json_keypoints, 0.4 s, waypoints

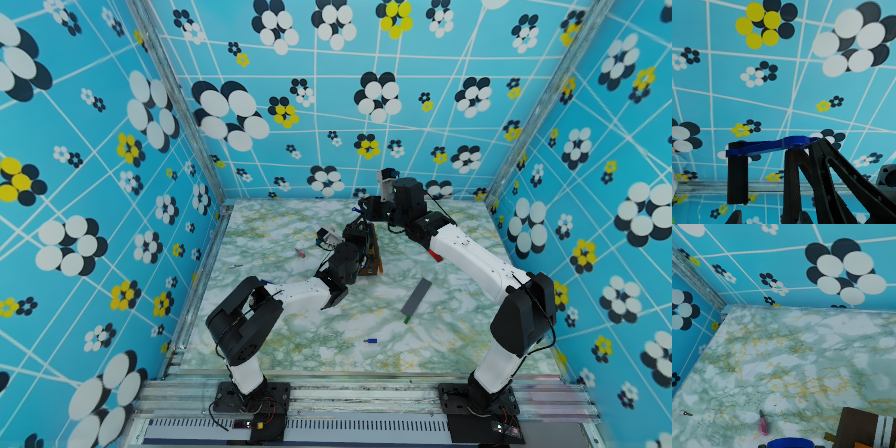R 459 -6 294, 70 59 -40, 40 -79 -45, 21. L 410 3 266, 96 -27 6, -4 9 100, 27. Camera -118 69 883, 64 1 -77, 1 -100 -1
{"right": {"points": [374.7, -76.8, 342.4, 450.5, 10.1, 303.4, 467.2, -22.6, 284.7]}, "left": {"points": [295.2, 35.5, 259.4, 409.6, 5.0, 289.8, 411.3, 0.8, 243.0]}}

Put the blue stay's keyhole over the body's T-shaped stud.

{"right": {"points": [374.3, -75.1, 357.4, 453.2, 11.0, 324.2, 468.8, -17.3, 307.6]}, "left": {"points": [295.2, 35.3, 260.5, 409.6, 4.1, 290.4, 411.0, 0.1, 243.1]}}
